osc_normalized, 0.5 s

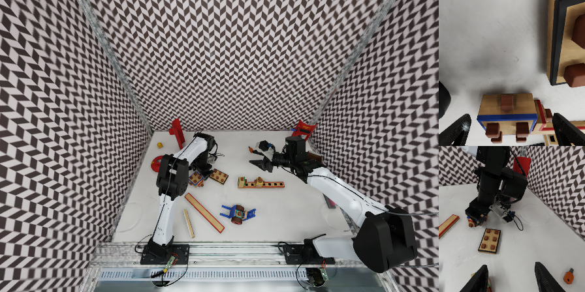R 355 -88 221, 41 82 -41, 91 -38 15, 52. L 366 181 42, -22 18 -96, -68 -73 2, 89. Camera -44 66 797, 63 1 -78, 0 -100 -1

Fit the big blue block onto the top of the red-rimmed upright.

[0.000, 0.000, 0.000, 0.000, 0.000, 0.000, -0.15, -0.017, 0.016, -0.077, 0.020, 0.006, -0.006, -0.97]
